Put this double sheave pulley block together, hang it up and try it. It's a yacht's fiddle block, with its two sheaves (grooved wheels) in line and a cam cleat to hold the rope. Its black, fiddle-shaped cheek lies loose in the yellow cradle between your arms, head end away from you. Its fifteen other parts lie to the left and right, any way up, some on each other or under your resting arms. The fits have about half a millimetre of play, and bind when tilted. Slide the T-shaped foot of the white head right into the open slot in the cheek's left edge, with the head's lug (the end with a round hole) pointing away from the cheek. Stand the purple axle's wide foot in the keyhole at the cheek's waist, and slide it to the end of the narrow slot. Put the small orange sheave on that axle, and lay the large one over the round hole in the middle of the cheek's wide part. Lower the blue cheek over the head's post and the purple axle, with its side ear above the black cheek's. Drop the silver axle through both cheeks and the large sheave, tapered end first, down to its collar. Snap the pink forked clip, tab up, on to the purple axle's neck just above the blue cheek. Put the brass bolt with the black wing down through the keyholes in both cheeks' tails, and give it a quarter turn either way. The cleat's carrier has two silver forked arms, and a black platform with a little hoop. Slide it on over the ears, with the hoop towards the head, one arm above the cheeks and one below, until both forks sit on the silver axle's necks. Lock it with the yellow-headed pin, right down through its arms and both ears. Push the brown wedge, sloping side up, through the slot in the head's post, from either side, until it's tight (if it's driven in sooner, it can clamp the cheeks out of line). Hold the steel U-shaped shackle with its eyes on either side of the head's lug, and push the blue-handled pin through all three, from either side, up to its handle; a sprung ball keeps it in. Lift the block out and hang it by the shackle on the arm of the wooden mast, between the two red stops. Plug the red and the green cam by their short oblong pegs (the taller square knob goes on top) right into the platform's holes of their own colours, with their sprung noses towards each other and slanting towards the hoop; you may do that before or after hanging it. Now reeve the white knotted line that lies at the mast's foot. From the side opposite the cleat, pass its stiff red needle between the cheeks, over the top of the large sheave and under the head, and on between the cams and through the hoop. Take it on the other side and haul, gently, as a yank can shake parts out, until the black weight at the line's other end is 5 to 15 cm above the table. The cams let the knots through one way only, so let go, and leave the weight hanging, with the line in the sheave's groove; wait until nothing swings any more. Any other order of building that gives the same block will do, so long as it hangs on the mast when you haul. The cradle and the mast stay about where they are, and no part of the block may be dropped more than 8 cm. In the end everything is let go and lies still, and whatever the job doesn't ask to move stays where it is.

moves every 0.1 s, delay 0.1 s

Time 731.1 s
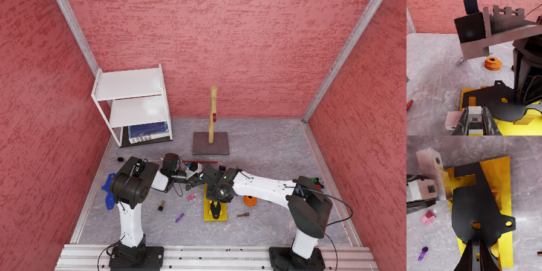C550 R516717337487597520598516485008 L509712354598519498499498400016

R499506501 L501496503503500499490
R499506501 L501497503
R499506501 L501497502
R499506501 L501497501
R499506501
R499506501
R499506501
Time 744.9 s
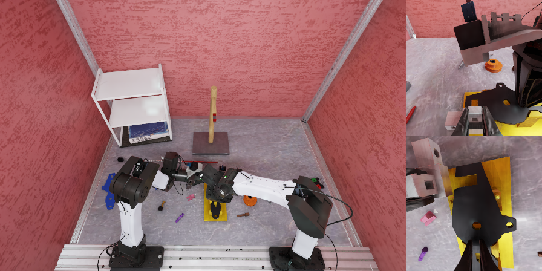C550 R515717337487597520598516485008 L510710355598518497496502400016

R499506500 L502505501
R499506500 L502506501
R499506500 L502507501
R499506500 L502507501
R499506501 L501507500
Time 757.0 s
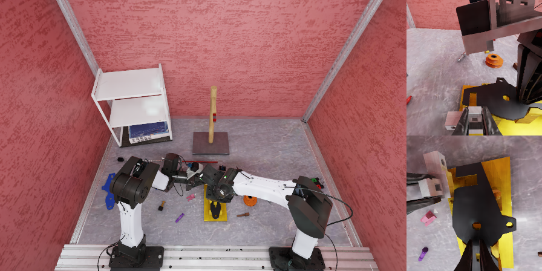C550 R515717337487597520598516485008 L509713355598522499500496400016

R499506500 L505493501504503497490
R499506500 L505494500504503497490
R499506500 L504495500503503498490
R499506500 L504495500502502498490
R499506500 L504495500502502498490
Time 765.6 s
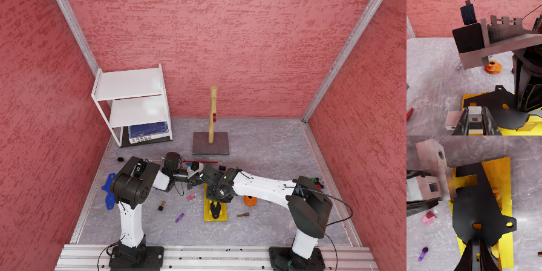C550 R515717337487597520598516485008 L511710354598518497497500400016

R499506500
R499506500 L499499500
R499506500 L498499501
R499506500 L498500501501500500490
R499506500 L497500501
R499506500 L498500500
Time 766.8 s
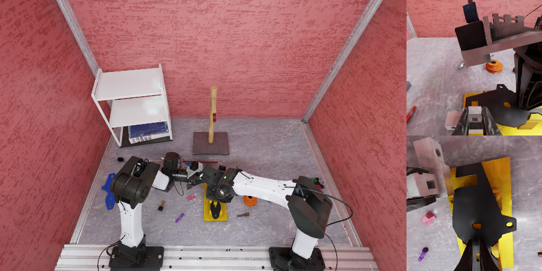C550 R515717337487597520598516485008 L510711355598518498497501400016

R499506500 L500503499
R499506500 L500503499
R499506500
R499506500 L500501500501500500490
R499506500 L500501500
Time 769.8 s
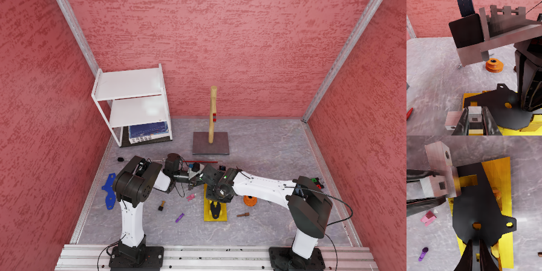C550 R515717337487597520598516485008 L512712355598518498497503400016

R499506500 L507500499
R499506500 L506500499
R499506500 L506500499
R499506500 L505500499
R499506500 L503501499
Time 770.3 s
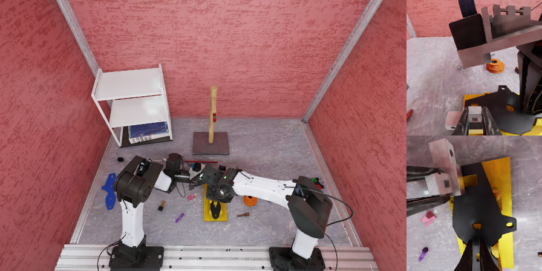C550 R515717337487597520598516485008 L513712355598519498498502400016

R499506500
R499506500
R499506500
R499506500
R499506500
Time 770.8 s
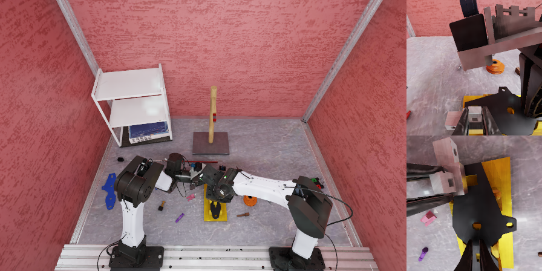C550 R515717337487597520598516485008 L514712355598519498498501400016

R499506500
R499506500
R499506500 L503500499
R499506500 L506499500
R499506500 L509499501
R499506500 L510499501
R499506500 L508499501
R499506500 L506498501
R499506500 L505498501501500499490
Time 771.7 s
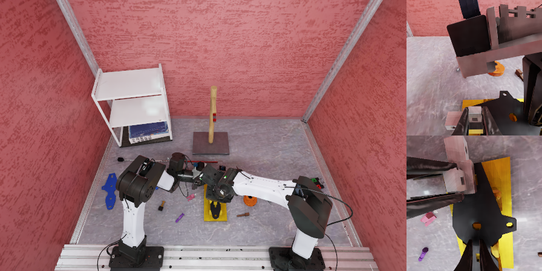C550 R515717337487597520598516485008 L516712355598519497497500400016

R499506500 L506498500
R499506500 L507497500
R499506500 L505497500
R499506500 L504497500
R499506500 L502497500
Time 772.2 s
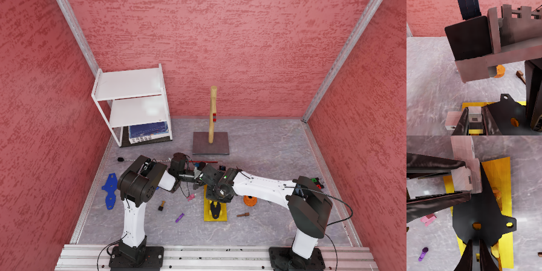C550 R515717337487597520598516485008 L518712355598519497496500400016

R499506500 L502497500
R499506500 L502497500
R499506500 L502497500
R499506500 L502497500
R499506500 L502497500
R499506500 L502497500
R499506500 L502497500
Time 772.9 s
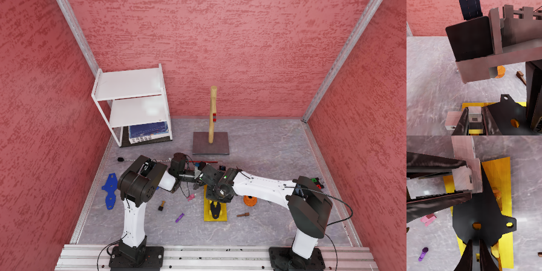C550 R515717337487597520598516485008 L518712355598519497497499400016

R499506500 L502497500
R499506500 L501498500
R499506500 L501498500
R499506500
R499506500 L500499501501500500490
R499506500 L500499501501500500514
R499506500 L500499501501500500508
R499506500 L500499501501500500506
R499506500 L498499503
R499506500 L497499504
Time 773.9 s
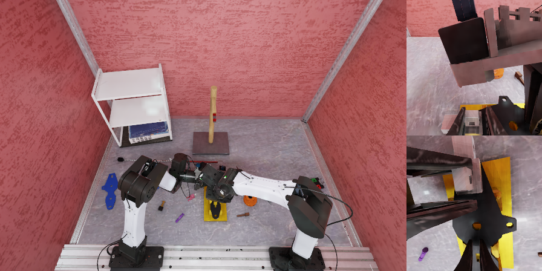C550 R515717337487597520598516485008 L519712354598519496496500400024

R499506500 L497499504
R499506500 L498499503
R500506500 L493498503
R499506500 L486498504
R499495502500500501500 L479496504
R498484504501500502500 L475494502
R507481504501493504500 L472493496497496503500
R516479503501486506500 L470492489495494505500
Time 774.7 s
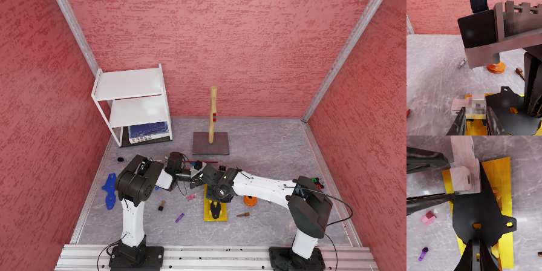C550 R515717337487597520598516486008 L513712356598520497498498400024

R524479500502479509500 L476493481491491508500
R527479499503475511500 L482496479489489510500
R522480498505472514500 L485502479486486513500
R518481499507470515500 L484506482484484515500
R517482499510470516500 L483508482483483516500
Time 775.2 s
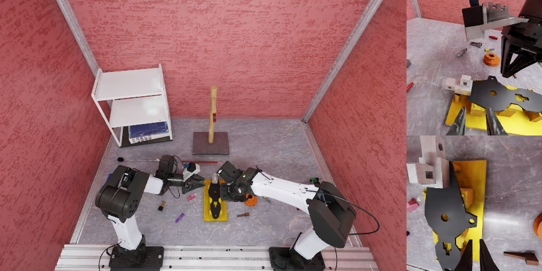C550 R531716335477596515597522507008 L503710349595532507513485402024

R516481500512470516500 L483509481482483517500
R516480500515471517517 L481511479482482518500
R516479501517471517517 L480512479481482519500
R517480501520472516510 L479514477481482521500
R516480502522473515500 L478515477481483522500
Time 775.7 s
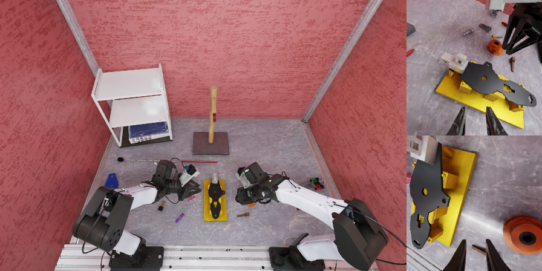C550 R543716334463591517590530533024 L499710343585550516532473409024

R516480502525474514500 L476516475482483523500
R516480503526475513500 L474514475484483524500
R516480503528477512500 L473511476486484525500
R516480503530478510500 L473508478488485525500
R516480502532480508500 L472507479490486526500
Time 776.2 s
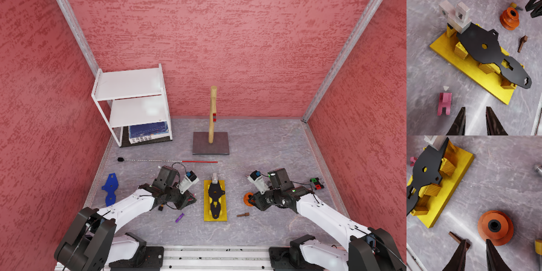C550 R556716332450582527578528556025 L492715332565574515554468422024

R516479503533481507500 L471507477492487527500
R514479503532483504500 L471506478495489527500
R511480503529485503500 L473505481497491525500
R506481503526487502500 L475503486499492522500
R500482503520489502500 L480500493501493515500
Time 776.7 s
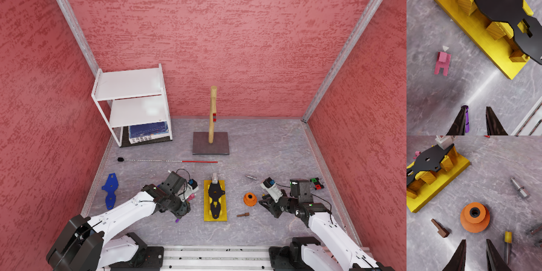C550 R567715332445570545570509571025 L484718322536593511569482430024

R495483503515490503500 L483498496503494513500
R493483504511492503500 L486496497504496511500
R493484504509493503500 L489495497504498510500
R494485503508495503500 L489495498504498509500
R494485504507495504500 L490495498505497508500
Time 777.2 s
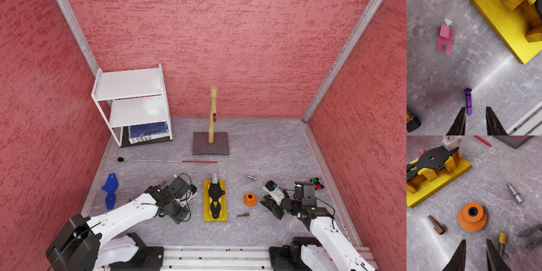C550 R567714332443567547566503575025 L480719318522597512572492431024

R495486504506497503500 L490495497505498508500
R496490503504498503500 L491495499504498507500
R498492502503499501500 L493495501504497505500
R499495502 L495494504504497503500
R500497502 L497494504504498501500
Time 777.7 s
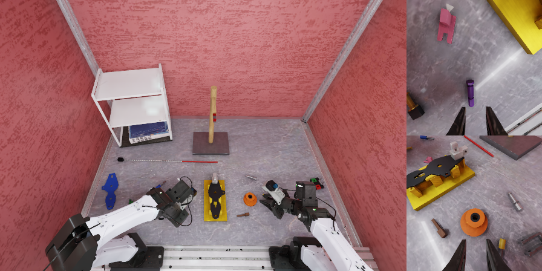C550 R566711332439563549563501577025 L478720316515598513572498431024

R500498502 L497494505503498501500
R501498502 L498494505503498501500
R501498502 L499494504503499500500
R501499502 L499496503
L499498501
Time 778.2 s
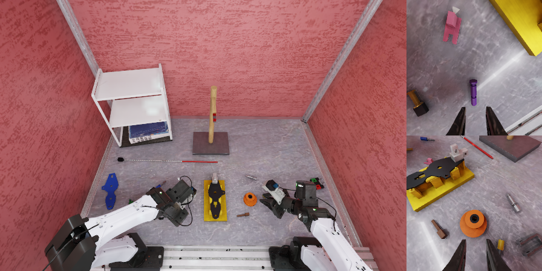C550 R566710333440563549563500578025 L478718318514598515573500432024

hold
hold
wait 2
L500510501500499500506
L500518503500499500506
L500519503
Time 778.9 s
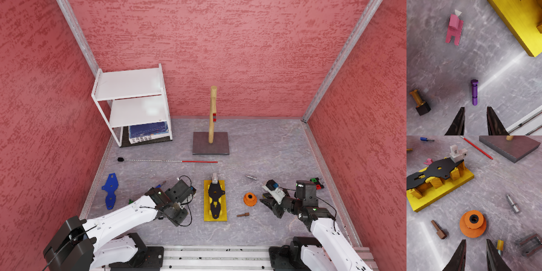C550 R566710333440563549563500577025 L478719318515597517573501432029

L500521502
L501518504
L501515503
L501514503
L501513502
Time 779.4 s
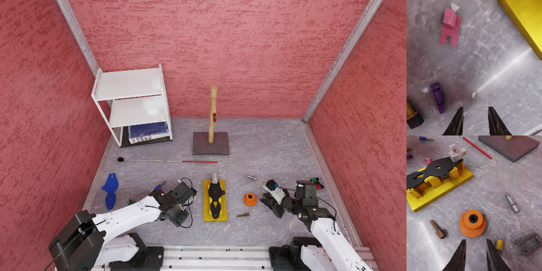C550 R566710333440563550564499577025 L478724319514598516574501432029

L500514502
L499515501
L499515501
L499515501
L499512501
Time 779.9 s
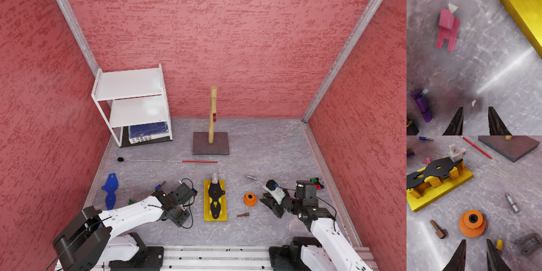C550 R566710333440563550564500577025 L479727319515597517574501432029

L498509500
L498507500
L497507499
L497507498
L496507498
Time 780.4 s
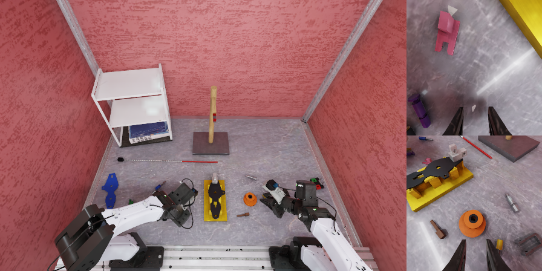C550 R566710333440563550564500577025 L480728320515597517574500433029

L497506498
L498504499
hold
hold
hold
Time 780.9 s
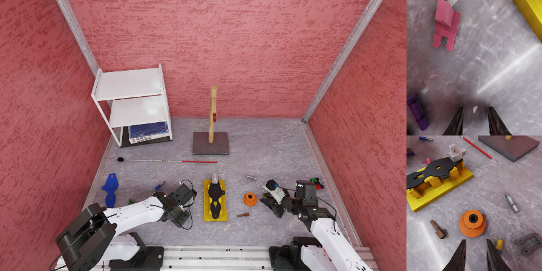C550 R566710333440563550564500577025 L479729320514598517574501433029

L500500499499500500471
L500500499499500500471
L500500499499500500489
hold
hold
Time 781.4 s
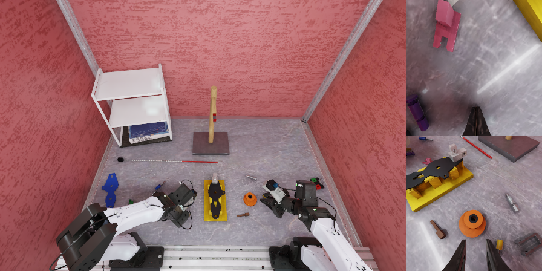C550 R566710333440563550564500577025 L478730320514598517574501433000

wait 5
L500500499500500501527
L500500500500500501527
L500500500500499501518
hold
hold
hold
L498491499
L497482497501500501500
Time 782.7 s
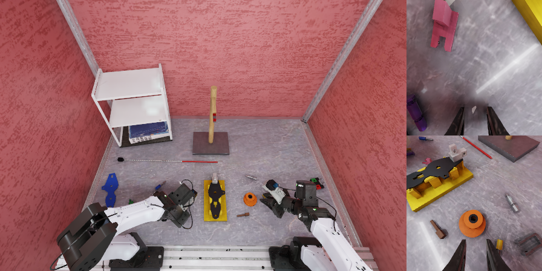C550 R566710333440563550564500577025 L478730319514598516574500433026

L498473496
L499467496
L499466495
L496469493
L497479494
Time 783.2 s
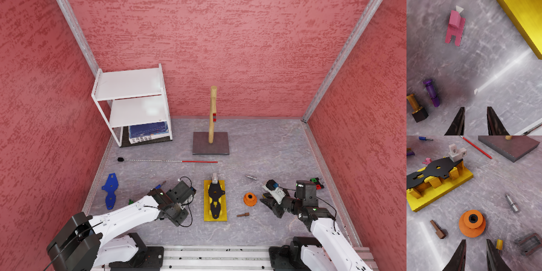C550 R566710333440563550564500577025 L477720318513598517574502433026

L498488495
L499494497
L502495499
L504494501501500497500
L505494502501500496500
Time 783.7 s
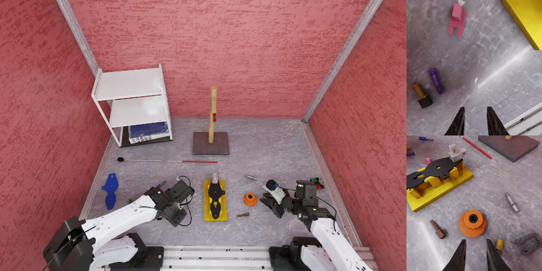C550 R566710333440563550564500577025 L475717317511598515574502433026

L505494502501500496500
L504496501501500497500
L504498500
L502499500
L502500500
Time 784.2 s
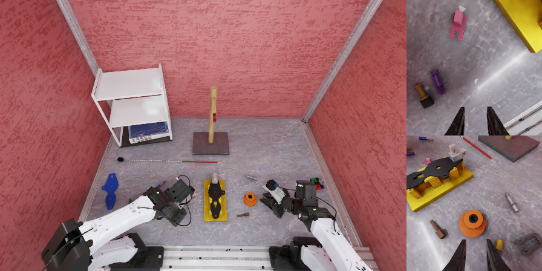C550 R566710333440563550564500577025 L476716317513598516574502433026

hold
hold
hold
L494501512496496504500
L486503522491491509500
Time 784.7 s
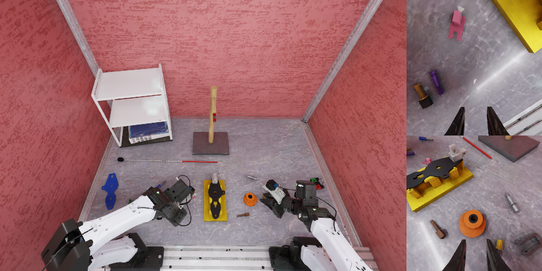C550 R566710333440563550564500577025 L477716317513598516574500433026

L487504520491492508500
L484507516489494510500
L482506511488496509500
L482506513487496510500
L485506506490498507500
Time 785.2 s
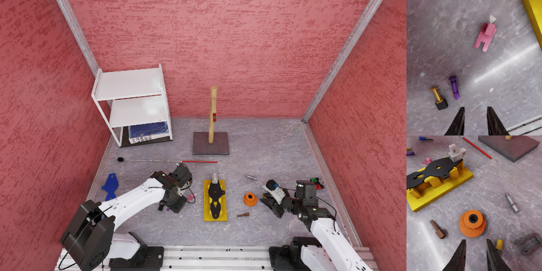C550 R566710333440563550564500577025 L473716328504600507583501444026

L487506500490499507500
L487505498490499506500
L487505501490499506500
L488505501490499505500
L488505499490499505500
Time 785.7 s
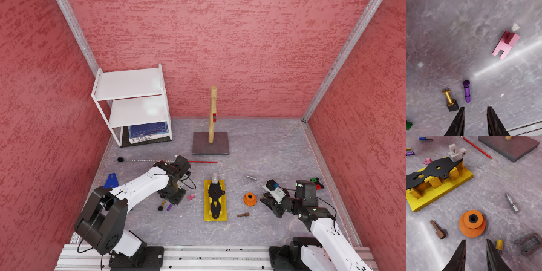C550 R566710333440563550564500577025 L471717333499600500585501448026

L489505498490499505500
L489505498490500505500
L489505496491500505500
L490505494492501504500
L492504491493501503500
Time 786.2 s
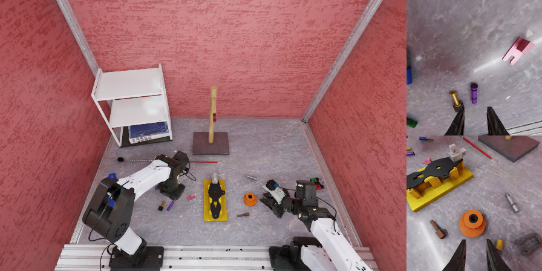C550 R566710333440563550564500577025 L469717336496600495587501450026

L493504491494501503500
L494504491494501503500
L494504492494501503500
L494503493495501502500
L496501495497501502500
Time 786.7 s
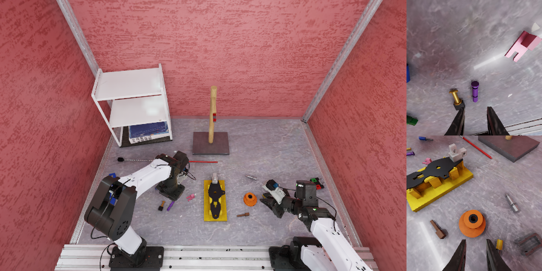C550 R566710333440563550564500577025 L468718334494599490586500450026

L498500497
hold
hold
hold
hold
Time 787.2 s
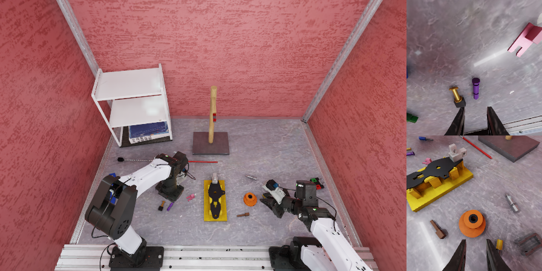C550 R566710333440563550564500577025 L467718334493599489586500449026

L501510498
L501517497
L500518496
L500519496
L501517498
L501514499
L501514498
